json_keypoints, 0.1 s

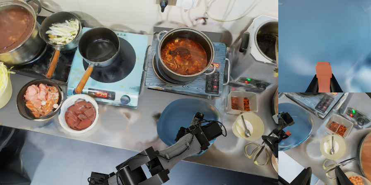R 266 -286 254, 47 31 -83, 55 -83 0, 44. L 243 -43 40, 17 -2 -98, -27 -96 -3, 19. Camera 89 139 1018, 32 5 -95, 17 -99 0
{"right": {"points": [210.2, -323.3, 352.7, 248.7, -258.9, 253.7, 284.1, -312.2, 253.5]}, "left": {"points": [221.5, -40.2, 157.9, 237.3, -61.6, 39.2, 247.7, -23.7, 40.3]}}

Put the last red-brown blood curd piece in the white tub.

{"right": {"points": [210.5, -323.5, 352.6, 249.1, -259.1, 253.7, 284.5, -312.3, 253.5]}, "left": {"points": [216.6, -37.4, 221.8, 234.6, -60.9, 104.0, 244.5, -23.9, 104.4]}}
